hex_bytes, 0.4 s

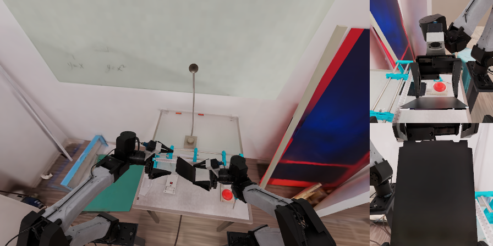R 60 683 284, -99 9 6, 6 5 100, 77. L -53 595 300, 98 17 -4, -4 0 -100, 95. Camera 883, 1 76 65, 100 -2 0

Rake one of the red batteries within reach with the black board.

8018067FB8037F380D5318098007FD7F47FE7FC000
